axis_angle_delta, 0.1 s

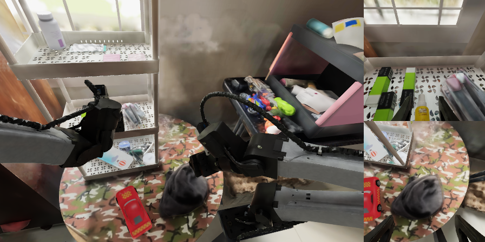R 185 -186 251, 54 14 -83, 24 -97 -1, 80. L 373 102 312, 94 2 -35, 2 -100 0, 36. Camera -89 -7 745, 66 -22 -72, -21 -97 10

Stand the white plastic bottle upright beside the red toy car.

right position: 0.0 0.0 0.0; rotation: -0.81 0.33 -0.49 0.1; gripper: 8.0
left position: -4.1 1.0 5.7; rotation: 0.05 -0.95 0.31 16.1; gripper: 3.8
